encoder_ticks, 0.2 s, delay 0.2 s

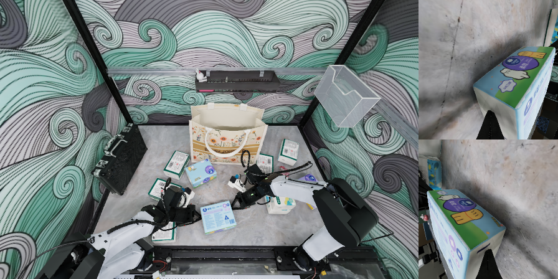R joints 32 98 45 -25 -46 10, 188 -48 36, -24 70 -68, 34 -59 -73, 0. L joints -31 65 16 -8 35 -42, 147 100 34, 8 -73 -68, -4 -69 73, 0. Camera -58 59 802, 65 0 -76, 0 -100 0
2407,3163,2560,1766,1520,2163,0,1699,2793,2233,1957,2446,1572,0

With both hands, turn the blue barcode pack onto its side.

2422,3090,2577,1759,1523,2023,0,1734,2785,2336,1859,2473,1855,0
